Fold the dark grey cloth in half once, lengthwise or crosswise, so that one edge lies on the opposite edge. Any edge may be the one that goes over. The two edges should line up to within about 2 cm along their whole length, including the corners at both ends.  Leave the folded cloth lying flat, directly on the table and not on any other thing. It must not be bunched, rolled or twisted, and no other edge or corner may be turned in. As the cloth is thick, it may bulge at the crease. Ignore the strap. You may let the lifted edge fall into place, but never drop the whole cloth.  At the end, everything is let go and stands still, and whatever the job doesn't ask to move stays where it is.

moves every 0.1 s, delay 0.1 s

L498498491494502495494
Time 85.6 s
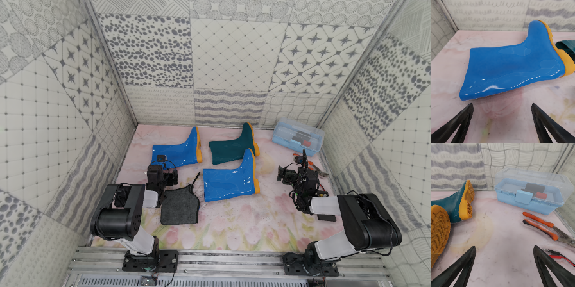C550 R599695380505540591600500494092 L447705378501555584600500499092

L496495481488504491493
L495491474484506487490
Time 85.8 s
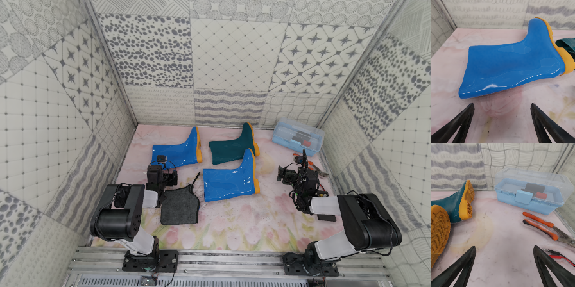C550 R599695380505540591600500494092 L447706377502558582600498499088

L497488472482507485493
L501494468479509483490
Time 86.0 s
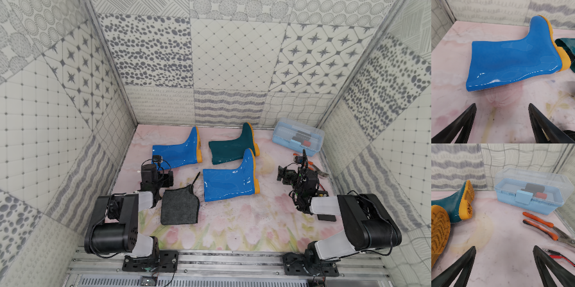C550 R599695380505540591600500494092 L444702374506562579600492499081

L503501463476511482493
L505503459475512482490
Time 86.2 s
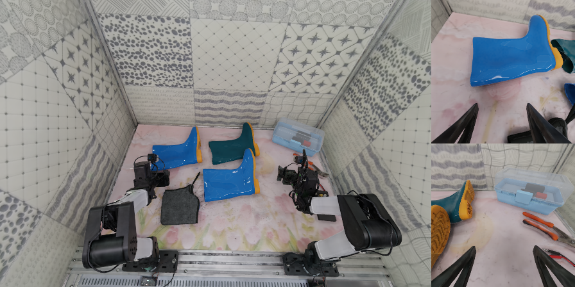C550 R599695380505540591600500494092 L442700370512567573599485498075

L506500459476512482493
L508497459477513481489
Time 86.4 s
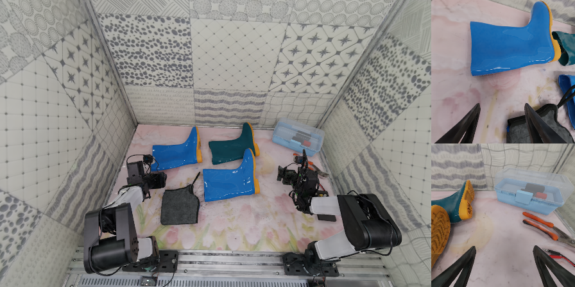C550 R599695380505540591600500494092 L441701365520574564597476497069

L508495459478513481493
L508498458477512480490
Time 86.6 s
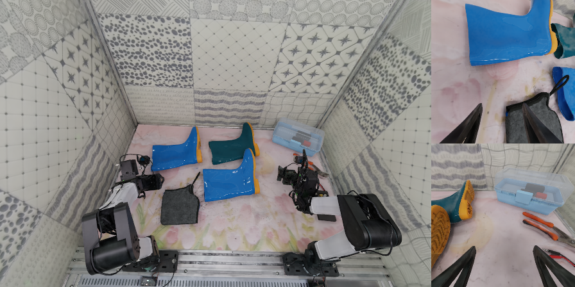C550 R599695380505540591600500494092 L440700361528578556595469497062

L509500457476512479493
L509500456477512479489
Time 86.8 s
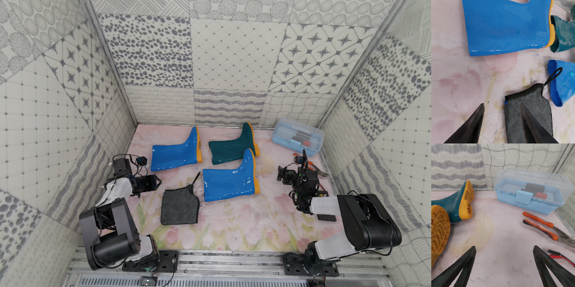C550 R599695380505540591600500494092 L438700356536581547592461497056

L509498457478512479493
L509496459480511480490
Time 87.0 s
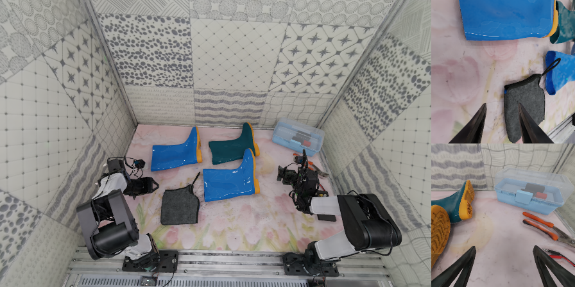C550 R599695380505540591600500494092 L438701352542582538589455498050

L510494464482510481493
L511493468485508483500
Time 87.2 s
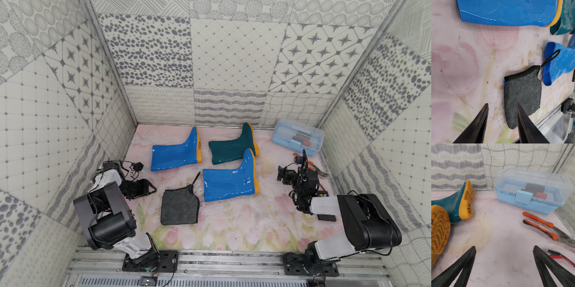C550 R599695380505540591600500494092 L437702347551582526585447499043

L511491476489506486500
L510491480491505488493
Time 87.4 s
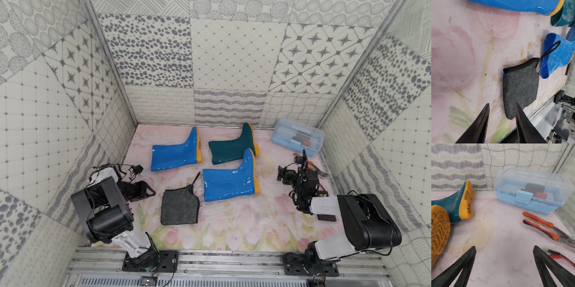C550 R599695380505540591600500494092 L437702344555581520582443500041

L508491483492504489493
L507492483491503489500
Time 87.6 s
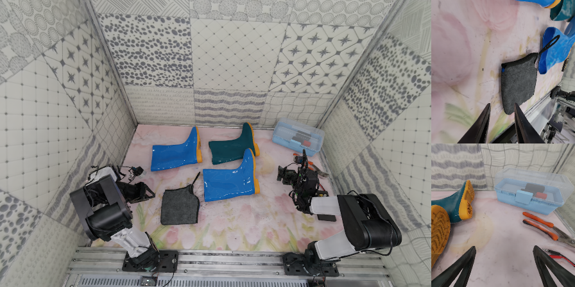C550 R599695380505540591600500494092 L437702341559579515580440500036

L506492483491502489500
L506492483491502489500
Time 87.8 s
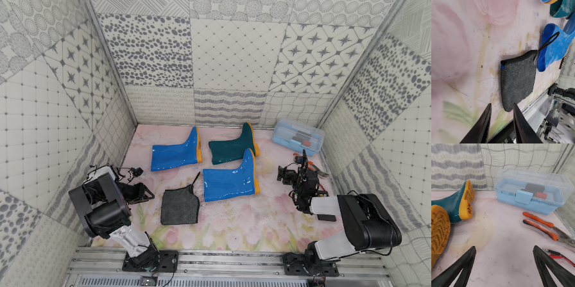C550 R599695380505540591600500494092 L437702340561578513579438501034

L505492483491503489500
L505491485492502491500
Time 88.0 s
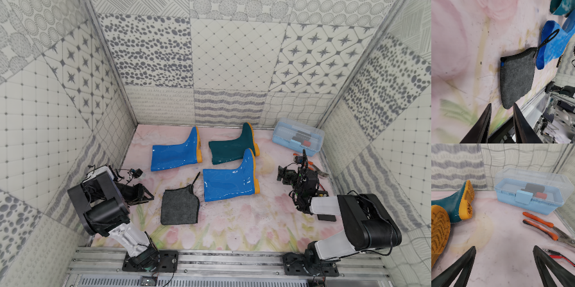C550 R599695380505540591600500494092 L437702338564576510576435502034

L506491488493502493500
L507491489494501494500
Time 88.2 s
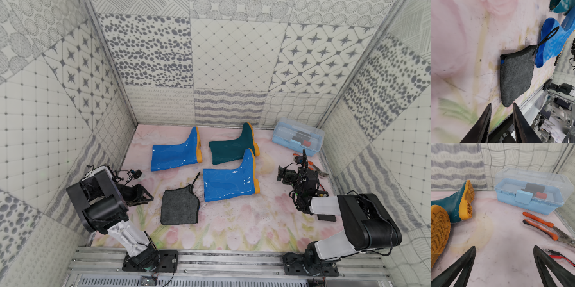C550 R599695380505540591600500494092 L437702337566575508575434503034

L506491491495501495500
L506492492495501495500
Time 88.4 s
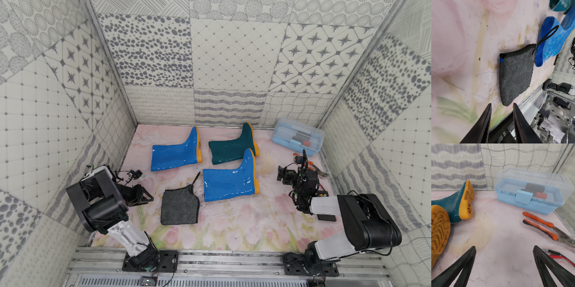C550 R599695380505540591600500494092 L437702337566575507575434503034

L506492492495501495500
L505493493495500495500
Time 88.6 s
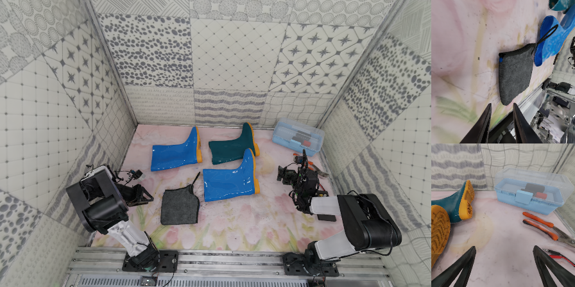C550 R599695380505540591600500494092 L437701337567574506574433503034

L505495493496500496500
L504497495497500497500
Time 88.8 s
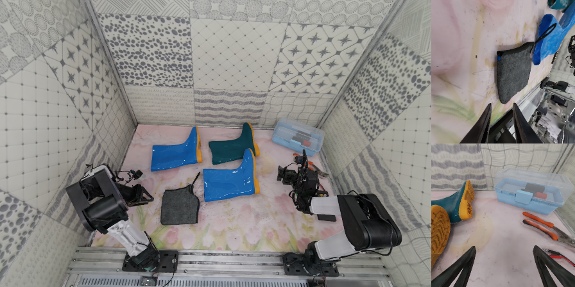C550 R599695380505540591600500494092 L438700336568573505573432504034

L502498497
hold
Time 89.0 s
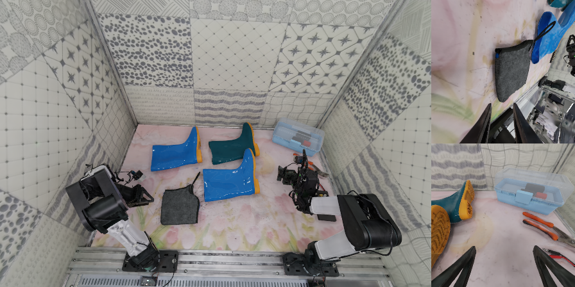C550 R599695380505540591600500494092 L438700335569572503572431505034

hold
hold
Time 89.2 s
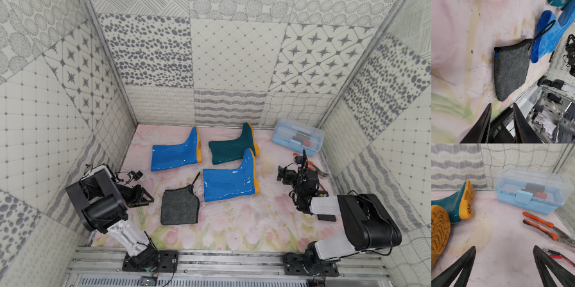C550 R599695380505540591600500494092 L438700335570572503572430505034

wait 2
L508509499
L516517497
L517518496
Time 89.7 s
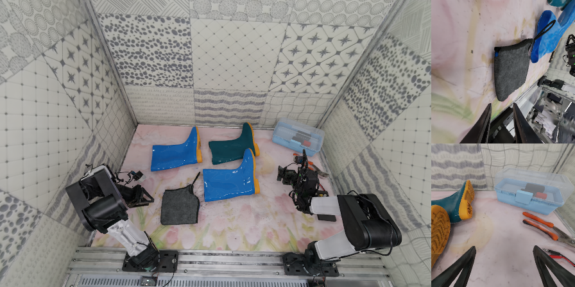C550 R599695380505540591600500494092 L439701334570572503571430506034

L518518498
L514516503504497502500
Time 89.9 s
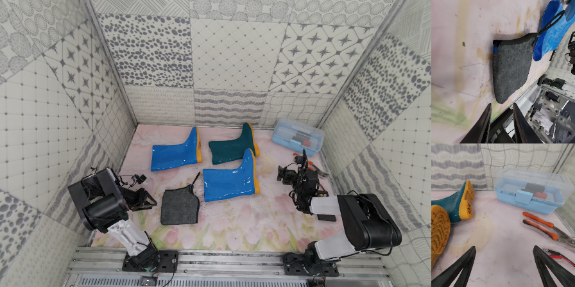C550 R599695380505540591600500494092 L442703332571571500571430507034

L515515503504497502500
L513513504504497502500
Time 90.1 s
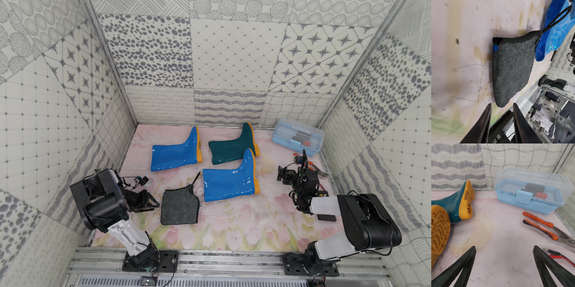C550 R599695380505540591600500494092 L444706332571571500571430507034

L509509506505498502500
L507507507505498502500
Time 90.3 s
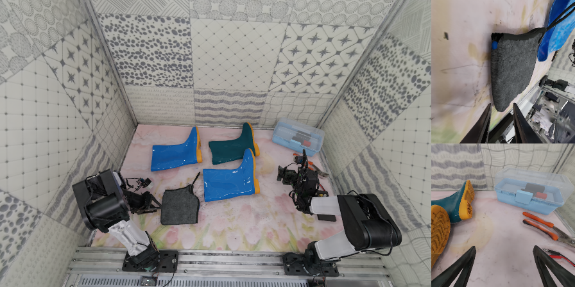C550 R599695380505540591600500494092 L446708331570571500571430508034

L507506506505498501500
L508506505504498501500
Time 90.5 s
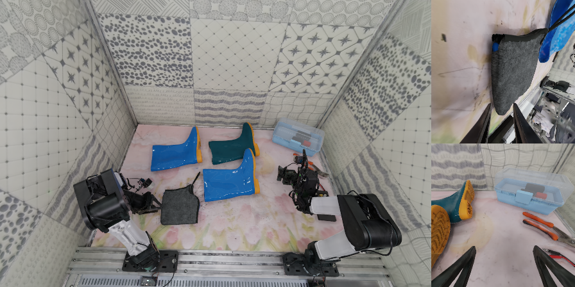C550 R599695380505540591600500494092 L447710331570571501571430507034

L509506505504498501500
L509506505504499501500
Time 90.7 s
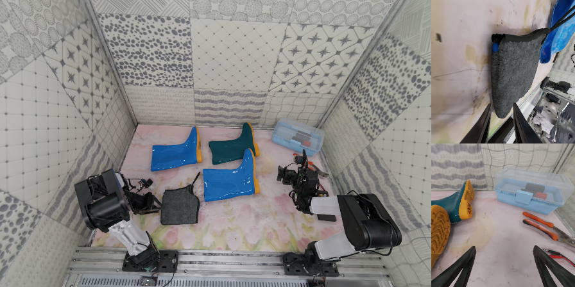C550 R599695380505540591600500494092 L448710331570571501571430507034

L508505505504499501500
L505503505504498501495
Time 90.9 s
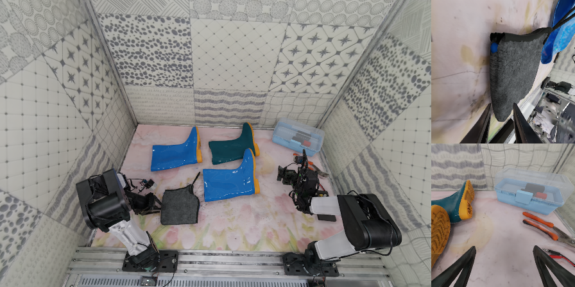C550 R599695380505540591600500494092 L449712331570571501571430507034

L504501505503498501495
L503500504503498500492
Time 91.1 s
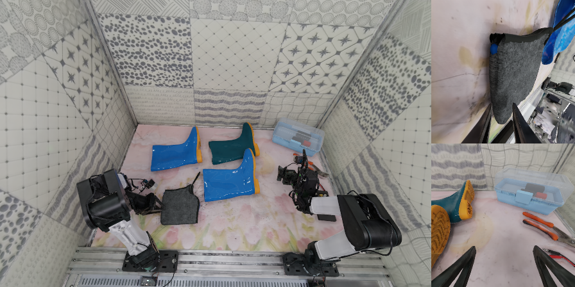C550 R599695380505540591600500494092 L449712331570572501571430507032

L503500504503499500492
L503500503503499500492
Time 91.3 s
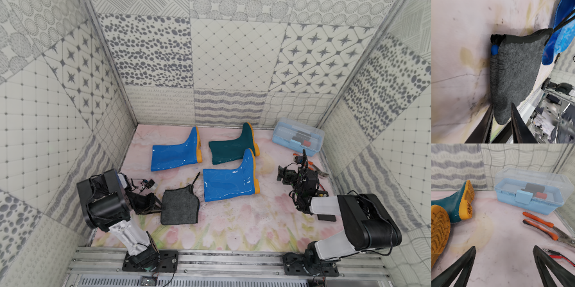C550 R599695380505540591600500494092 L449712332570572502571430507026

L503499503503499500492
L502499502502500501492
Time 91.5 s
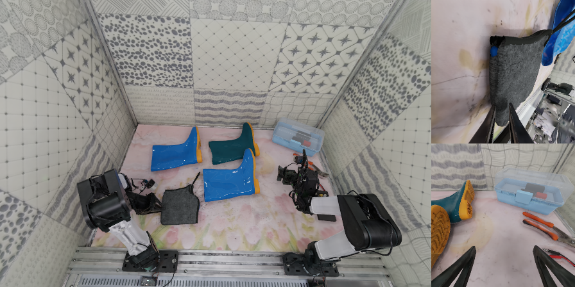C550 R599695380505540591600500494092 L450712332570572503571430507020

L501499502501500500492
L500500501500500500493
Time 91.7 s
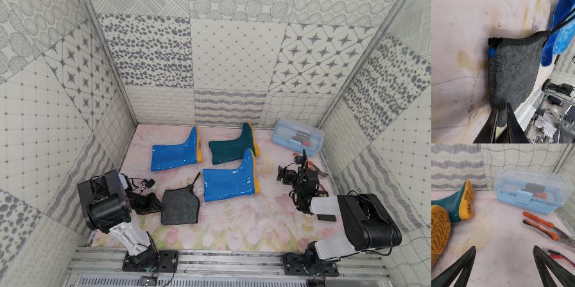C550 R599695380505540591600500494092 L450712332569572504572431506014

L500500500500500500495
L500500500500500500495
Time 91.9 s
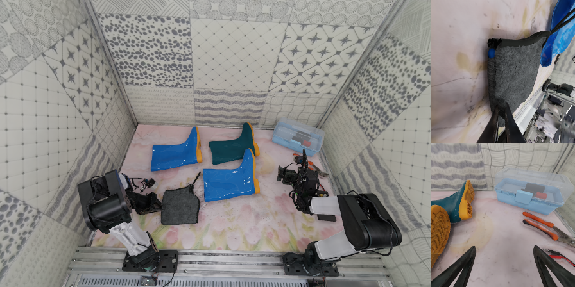C550 R599695380505540591600500494092 L450712333569572504572431506010

L500500499500500500495
L500500499500500500495
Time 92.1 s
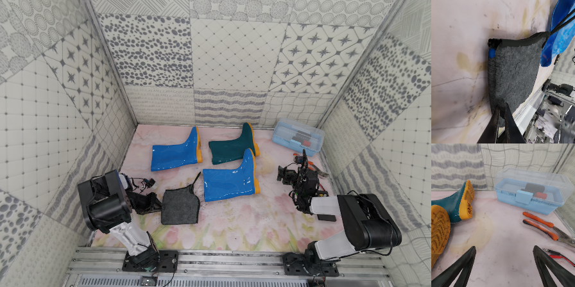C550 R599695380505540591600500494092 L450712333569572504572430506009

L500501499500500500506
hold
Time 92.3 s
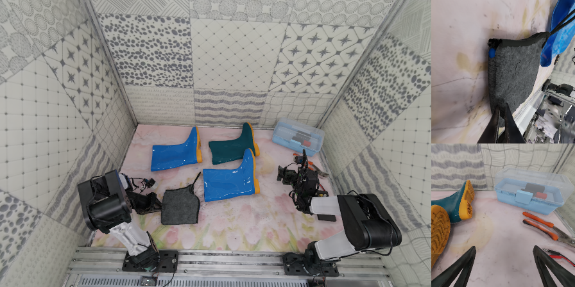C550 R599695380505540591600500494092 L450712333569572504572430506009

hold
hold
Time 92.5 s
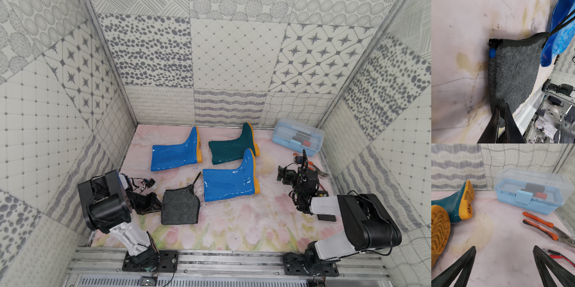C550 R599695380505540591600500494092 L450712333569572505572430506009

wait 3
L497499500500500500508
L494499499
L488498499
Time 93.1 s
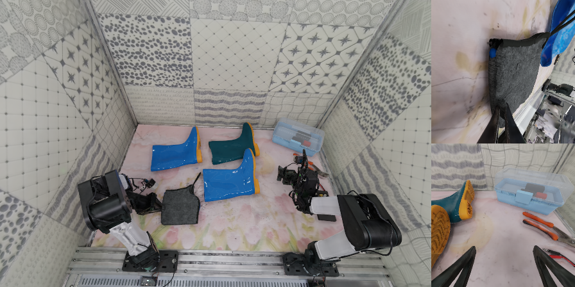C550 R599695380505540591600500494092 L450712332569572505572430506009

L483498499
L482498499
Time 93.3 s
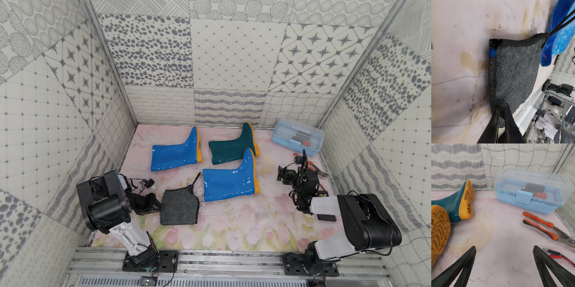C550 R599695380505540591600500494092 L449712332570572505571430506009

L484499498498502500500
L491498496496503509500
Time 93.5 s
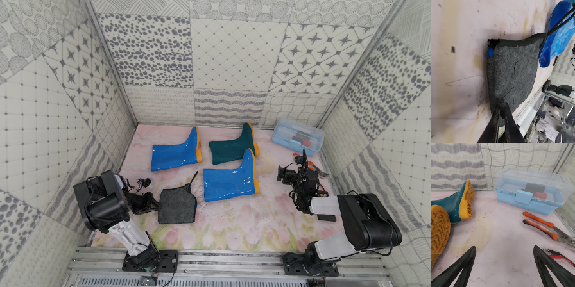C550 R599695380505540591600500494092 L447711333570571508571430506009

L495496495495503517500
L498492495495502525500
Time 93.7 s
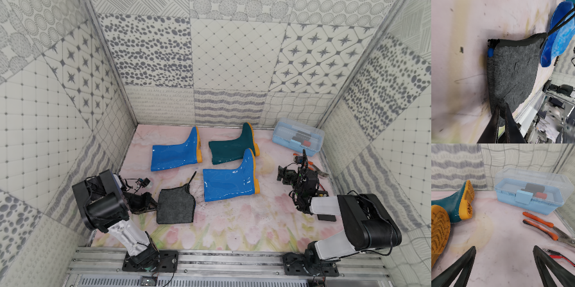C550 R599695380505540591600500494092 L445711333569572507572431506009

L498490496496500528500
L498490497495497530500
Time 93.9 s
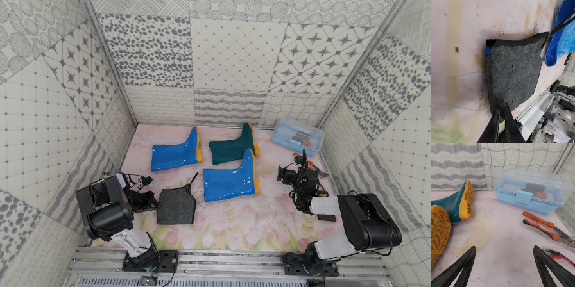C550 R599695380505540591600500494092 L446709333561579505579439503009

L496491498494495530500
L497491498494494528500
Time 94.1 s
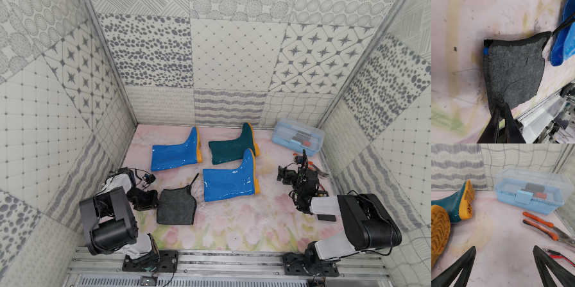C550 R599695380505540591600500494092 L448706333547588504588453501009

L496491499494493527500
L497490499495493525500
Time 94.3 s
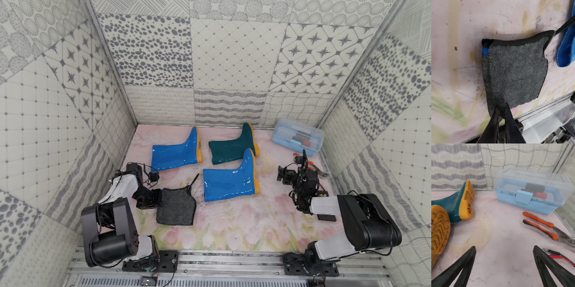C550 R599695380505540591600500494092 L449705333538592503592462500009

L498488501496493524500
L499485504498493523500
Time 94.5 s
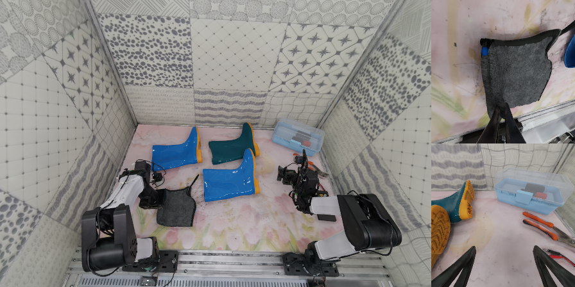C550 R599695380505540591600500494092 L451703331526597500597474501009

L500484506499493522500
L503486506500493521500
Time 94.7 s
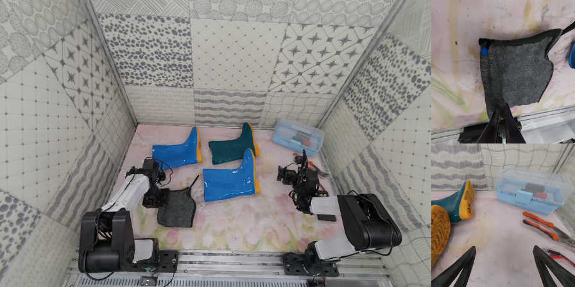C550 R599695380505540591600500494092 L453702331519598499598481501009

L505487506501493521500
L506488506501493521500
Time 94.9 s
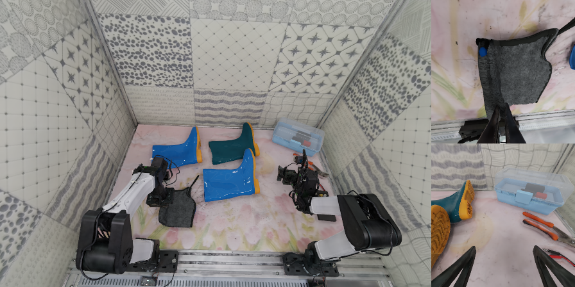C550 R599695380505540591600500494092 L456700331509600498600491501009

L507489507501493521500
L508492508501492521500
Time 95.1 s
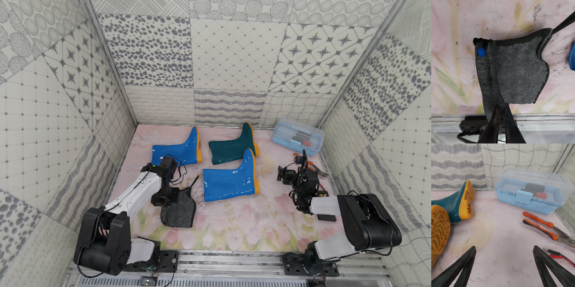C550 R599695380505540591600500494092 L459699331501600498600499501009

L510493508501493521500
L511494508502493520500
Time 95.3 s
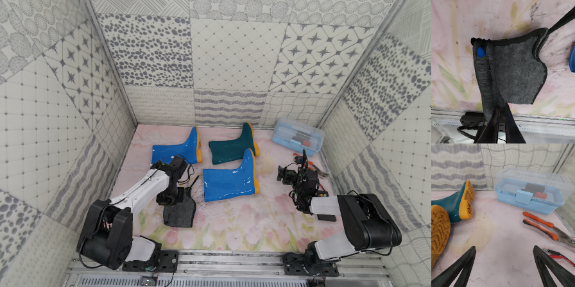C550 R599695380505540591600500494092 L463698332493600496600507501009

L512494508502493520500
L512497508503494521500
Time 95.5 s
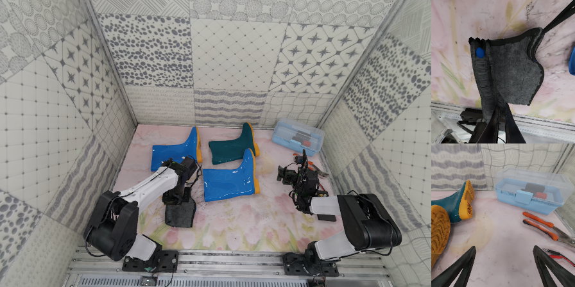C550 R599695380505540591600500494092 L466698332486599495599514501009

L513500509503494521500
L514503508503495522500
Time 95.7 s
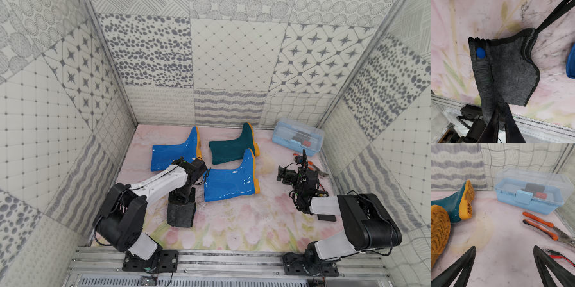C550 R599695380505540591600500494092 L470698332478597494598522502009

L514503509504495521500
L515505509504496520500
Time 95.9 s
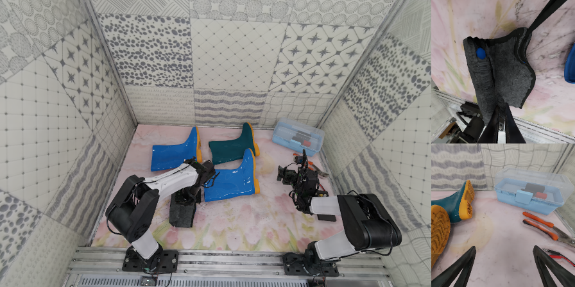C550 R599695380505540591600500494092 L474700332470595493595530502009

L515506509504497519500
L516508508504497517500
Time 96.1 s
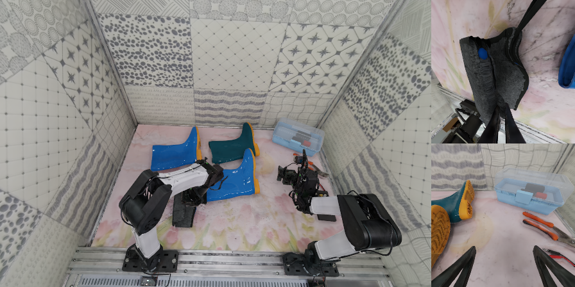C550 R599695380505540591600500494092 L479702333464593493593537503009

L516508508504498515500
L507503507505498512500
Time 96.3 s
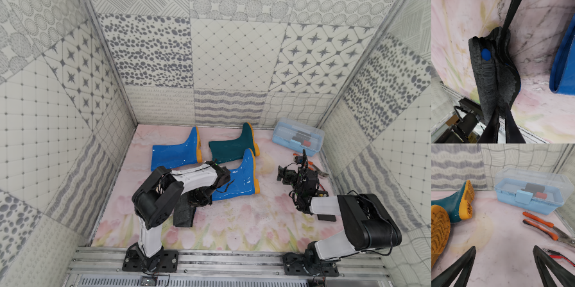C550 R599695380505540591600500494092 L482703333460591492591541503009

L505502507505498510500
L504502507504499508500
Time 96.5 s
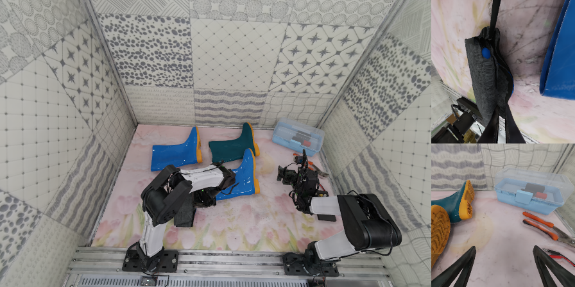C550 R599695380505540591600500494092 L485706333456590492590544504009

L507504507503500507500
L505504507503500507500
